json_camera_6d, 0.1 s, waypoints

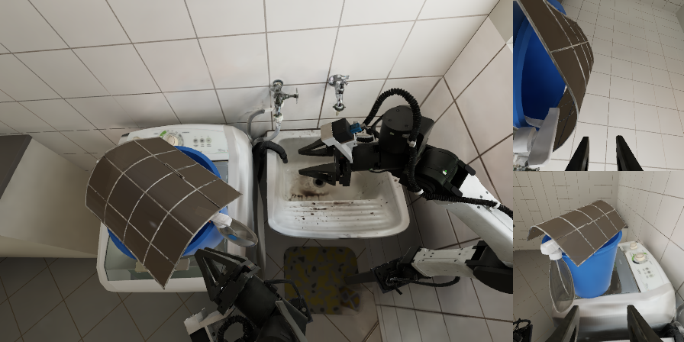R 103 -21 520, -96 7 27, 6 -89 44, 45. L -90 147 424, -79 -54 29, -20 -22 -96, 25. Camera 1217, -10 -45 -89
{"right": {"position": [0.103, -0.021, 0.520], "rotation": [-0.271, -0.442, -0.855, 0.063, -0.894, 0.443], "gripper": 0.045}, "left": {"position": [-0.090, 0.147, 0.424], "rotation": [-0.574, 0.816, -0.064, -0.200, -0.215, -0.956], "gripper": 0.025}}

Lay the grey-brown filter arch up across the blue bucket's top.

{"right": {"position": [0.103, -0.021, 0.520], "rotation": [-0.274, -0.440, -0.855, 0.065, -0.896, 0.440], "gripper": 0.046}, "left": {"position": [-0.088, 0.146, 0.427], "rotation": [-0.577, 0.812, -0.084, -0.191, -0.234, -0.953], "gripper": 0.026}}
